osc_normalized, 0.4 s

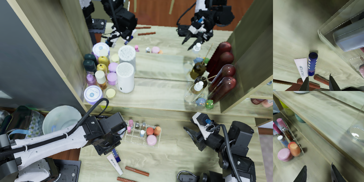R 210 -225 151, 59 63 -51, 73 -68 0, 37. L 118 70 61, -11 -23 -97, 66 -75 10, 29. Camera 16 -23 896, 40 2 -92, 8 -100 1

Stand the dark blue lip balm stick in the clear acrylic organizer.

[0.000, 0.000, 0.000, 0.000, 0.000, 0.000, 0.20, 0.005, 0.000, -0.004, 0.000, 0.000, 0.000, 0.35]
